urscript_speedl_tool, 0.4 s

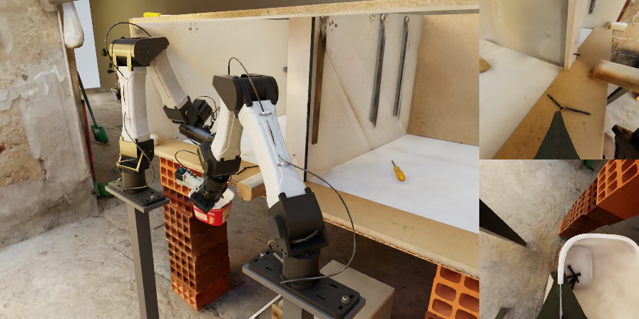R -120 497 999, -33 77 55, 52 -33 79, 3. L -13 356 1099, 88 40 -25, -27 -1 -96, 0. Camera 428, 0 33 94, 100 1 0

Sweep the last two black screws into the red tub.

speedl(in_tool([-0.016, -0.016, -0.020, -0.03, -0.16, 0.09]), a=5) # right
rq_move(255) # right
speedl(in_tool([-0.014, -0.053, 0.046, 0.34, -0.13, -0.35]), a=5) # left
rq_move(255) # left
